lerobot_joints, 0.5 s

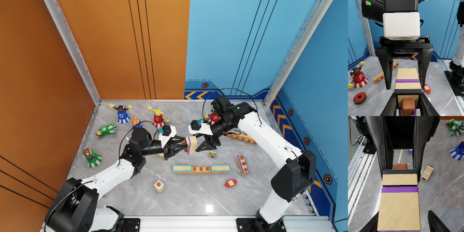R joints 27 100 97 -71 -44 -66, 275 -33 231, -14 71 -69, 99 16 -4, 63. L joints -27 76 38 36 53 1, 263 20 255, 17 -98 -4, -98 -18 2, 31. Camera -122 63 883, 64 0 -77, 0 -100 0
{"right_j1.pos": 26.8, "right_j2.pos": 100.4, "right_j3.pos": 97.5, "right_j4.pos": -71.2, "right_j5.pos": -44.1, "right_j6.pos": -65.5, "right_grip.pos": 68, "left_j1.pos": -27.1, "left_j2.pos": 76.5, "left_j3.pos": 37.6, "left_j4.pos": 35.9, "left_j5.pos": 52.9, "left_j6.pos": 1.0, "left_grip.pos": 33}

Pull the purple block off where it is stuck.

{"right_j1.pos": 28.4, "right_j2.pos": 100.1, "right_j3.pos": 96.1, "right_j4.pos": -68.7, "right_j5.pos": -44.0, "right_j6.pos": -64.3, "right_grip.pos": 69, "left_j1.pos": -26.9, "left_j2.pos": 76.2, "left_j3.pos": 38.3, "left_j4.pos": 36.9, "left_j5.pos": 53.4, "left_j6.pos": 1.3, "left_grip.pos": 0}
